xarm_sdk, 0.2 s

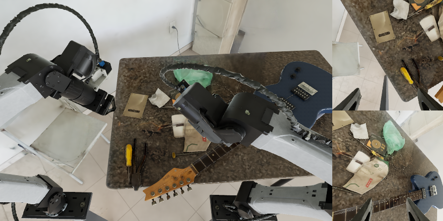R 221 -168 277, 76 -6 -65, 43 -71 56, 50. L 263 157 240, 38 -20 -90, -44 -90 1, 81. Camera -122 -57 737, 59 1 -81, 2 -100 0
right.set_servo_cartesian([220.9, -168.1, 277.5, 139.2, -30.8, 54.9])
right.set_gripper_position(460)
left.set_servo_cartesian([263.4, 156.5, 240.5, 179.3, -25.2, -25.8])
left.set_gripper_position(741)

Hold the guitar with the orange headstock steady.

right.set_servo_cartesian([206.2, -148.2, 272.0, 129.4, -30.5, 62.2])
right.set_gripper_position(418)
left.set_servo_cartesian([260.4, 123.6, 224.3, 179.8, -25.1, -28.0])
left.set_gripper_position(715)
